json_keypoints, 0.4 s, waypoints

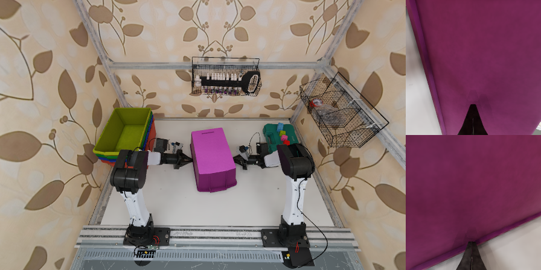R 399 -109 18, 18 94 -28, 98 -20 -3, 0. L 359 127 72, 17 -91 -39, 10 -38 92, 0. Camera -146 47 888, 65 2 -76, 1 -100 -1
{"right": {"points": [377.1, -222.4, 52.2, 389.3, -107.5, 18.4, 408.9, -111.5, 17.8]}, "left": {"points": [338.4, 235.3, 118.8, 359.9, 122.8, 81.6, 358.0, 130.3, 63.2]}}

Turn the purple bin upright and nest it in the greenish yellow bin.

{"right": {"points": [376.3, -210.1, 51.2, 391.8, -96.1, 15.6, 411.3, -100.6, 15.2]}, "left": {"points": [343.7, 218.4, 118.7, 367.9, 106.9, 80.3, 365.8, 114.5, 62.0]}}
